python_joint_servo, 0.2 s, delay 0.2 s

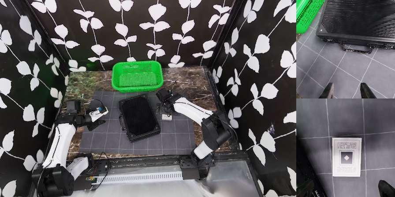R joints 32 90 61 -47 13 38, 293 -166 92, 32 -6 -95, -15 -99 1, 93. L joints 1 58 46 -52 33 64, 234 227 157, 38 -53 -76, -89 -43 -15, 40. Camera -167 -14 979, 54 -3 -84, -6 -100 0
right.servo_j([0.559, 1.564, 1.073, -0.824, 0.219, 0.670])
right.gripper.move(0.093)
left.servo_j([0.013, 1.014, 0.801, -0.911, 0.579, 1.121])
left.gripper.move(0.040)

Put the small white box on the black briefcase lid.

right.servo_j([0.556, 1.564, 1.073, -0.824, 0.229, 0.670])
left.servo_j([0.016, 1.013, 0.794, -0.931, 0.583, 1.126])
